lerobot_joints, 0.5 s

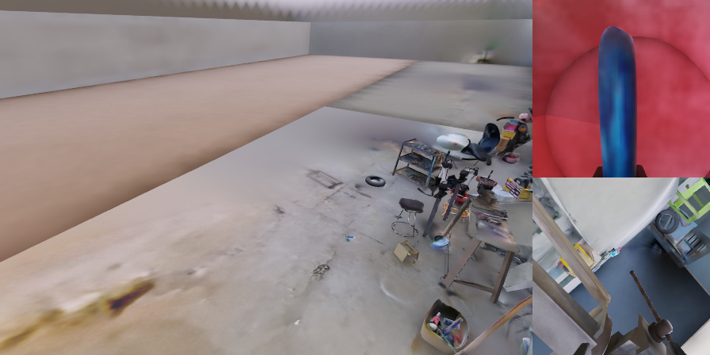R joints 123 116 28 8 72 -58, 13 -30 682, 77 56 -30, -26 71 65, 46. L joints 85 191 66 51 -6 -16, 8 571 292, -8 30 -95, 98 21 -2, 16. Camera 933 -3725 2513, -70 52 -49, 59 80 0
{"right_j1.pos": 122.6, "right_j2.pos": 115.9, "right_j3.pos": 28.4, "right_j4.pos": 8.2, "right_j5.pos": 72.1, "right_j6.pos": -58.2, "right_grip.pos": 49, "left_j1.pos": 84.6, "left_j2.pos": 190.7, "left_j3.pos": 66.4, "left_j4.pos": 51.3, "left_j5.pos": -6.3, "left_j6.pos": -16.1, "left_grip.pos": 17}

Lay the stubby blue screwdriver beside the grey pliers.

{"right_j1.pos": 122.6, "right_j2.pos": 115.9, "right_j3.pos": 28.4, "right_j4.pos": 8.2, "right_j5.pos": 72.1, "right_j6.pos": -58.2, "right_grip.pos": 49, "left_j1.pos": 84.7, "left_j2.pos": 175.5, "left_j3.pos": 50.8, "left_j4.pos": 51.7, "left_j5.pos": -6.2, "left_j6.pos": -15.8, "left_grip.pos": 0}
